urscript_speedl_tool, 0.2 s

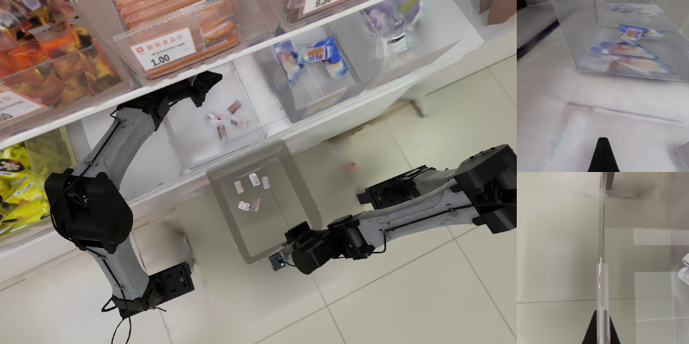R 82 731 -67, -50 86 -14, -40 -9 91, 4. L -111 594 388, 77 39 51, 55 -1 -83, 0. Camera 625, 0 98 20, 100 0 0

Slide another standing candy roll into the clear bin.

speedl(in_tool([0.000, 0.000, 0.000, 0.00, 0.00, 0.00]), a=5) # right
rq_move(255) # right
speedl(in_tool([-0.067, 0.062, 0.021, -0.16, -0.03, 0.02]), a=5) # left
rq_move(255) # left
